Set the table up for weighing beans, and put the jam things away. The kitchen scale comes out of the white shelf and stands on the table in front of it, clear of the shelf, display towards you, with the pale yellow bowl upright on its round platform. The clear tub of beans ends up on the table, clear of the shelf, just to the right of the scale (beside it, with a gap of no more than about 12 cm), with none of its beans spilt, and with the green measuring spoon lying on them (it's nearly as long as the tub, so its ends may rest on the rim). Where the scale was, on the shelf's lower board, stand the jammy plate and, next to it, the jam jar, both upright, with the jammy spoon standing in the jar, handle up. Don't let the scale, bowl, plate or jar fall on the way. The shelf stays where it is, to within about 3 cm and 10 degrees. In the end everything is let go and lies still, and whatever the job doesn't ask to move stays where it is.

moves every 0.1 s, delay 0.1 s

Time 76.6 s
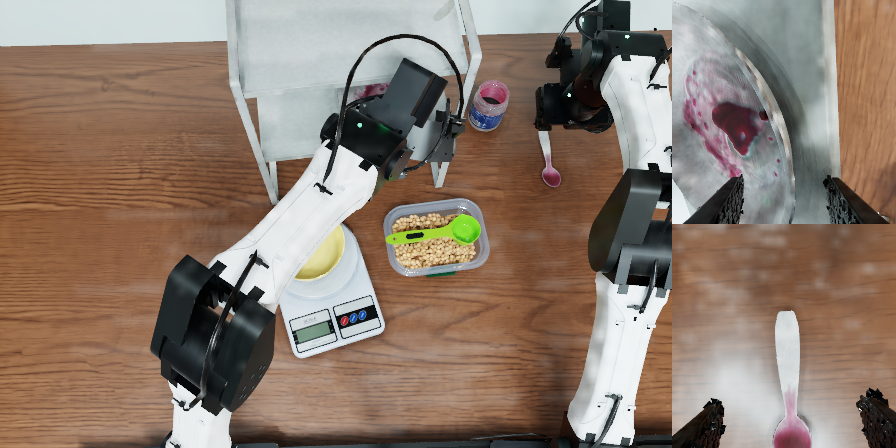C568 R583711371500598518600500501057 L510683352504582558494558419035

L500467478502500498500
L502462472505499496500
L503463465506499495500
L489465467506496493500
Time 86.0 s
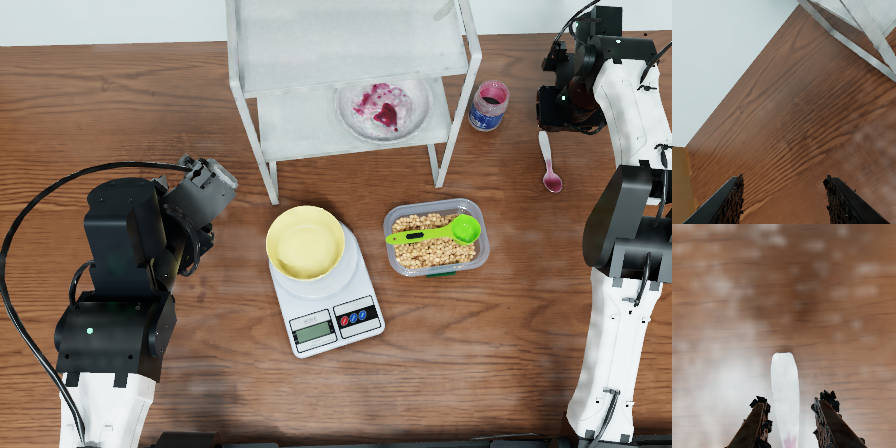C568 R583717374500598518600500500028 L445658321492558581564565460036

R499505497500499500507
R499508495
R499512491
R499517489497499501500
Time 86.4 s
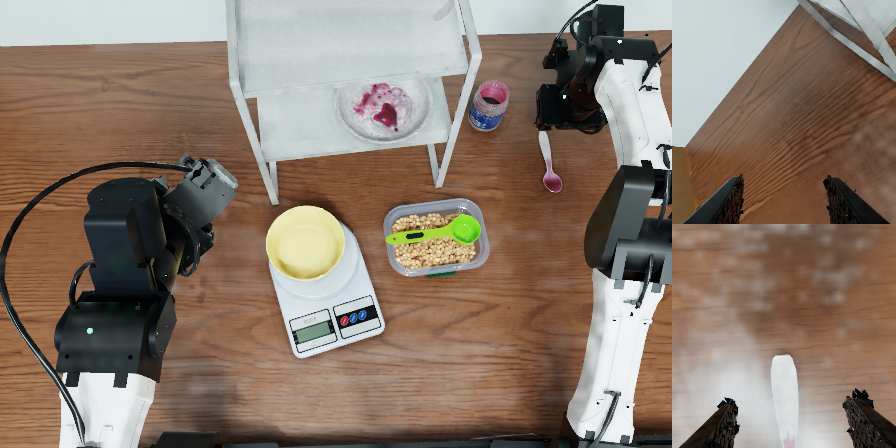C568 R583716374500598520600500500045 L445658321492558581564565460036

R499517489497499501500
R499517490497499500500
R499517491
R499517491
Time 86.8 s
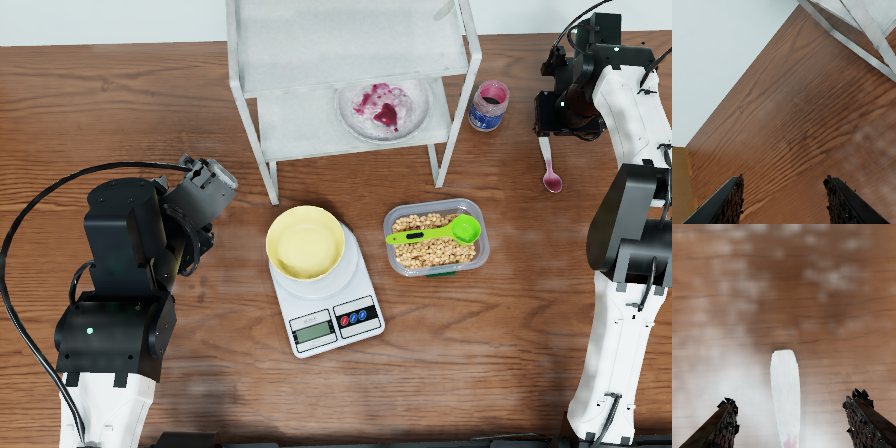C568 R583719373500598520600500501045 L445658321492558581564565460036

R499516491
R500516491497499500500
R500517493
R500516494
